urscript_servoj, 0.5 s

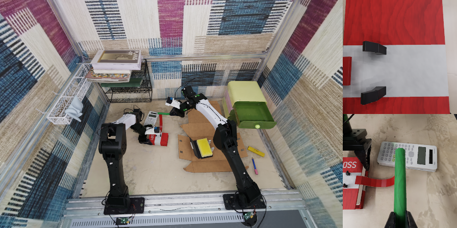R joints 25 148 146 -56 -40 -44, 499 46 134, 9 75 -66, 99 -15 -3, 13. L joints -5 124 88 -55 30 94, 384 186 17, -8 -49 -87, -99 15 1, 79. Camera -109 46 883, 63 0 -78, -3 -100 -3
servoj([0.4417, 2.5859, 2.5512, -0.9691, -0.6909, -0.7658]) # right
rq_move(219) # right
servoj([-0.0873, 2.1672, 1.5302, -0.9558, 0.5154, 1.6403]) # left
rq_move(41) # left

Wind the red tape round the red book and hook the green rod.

servoj([0.5000, 2.4111, 2.3455, -0.8884, -0.6577, -0.7394]) # right
rq_move(255) # right
servoj([-0.0619, 2.0040, 1.4174, -1.0041, 0.5183, 1.6009]) # left
rq_move(154) # left
